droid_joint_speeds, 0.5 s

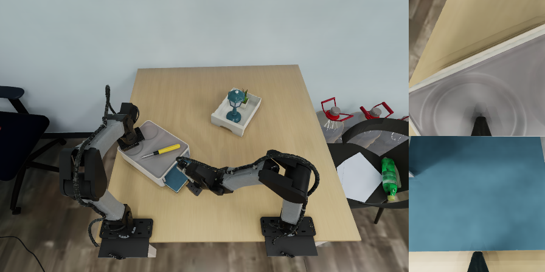R joints 67 103 48 4 8 10, 189 68 26, 38 52 -77, 81 -59 0, 0. L joints -4 92 66 -51 -9 -33, 331 315 94, 23 14 -96, 51 -86 -1, 0. Camera -195 -15 930, 56 2 -83, -1 -100 -3

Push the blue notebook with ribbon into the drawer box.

[-0.03, 0.25, 0.03, 0.54, 0.02, -0.08, 1.00, 0.00, 0.00, 0.00, 0.00, 0.00, 0.00, 1.00]
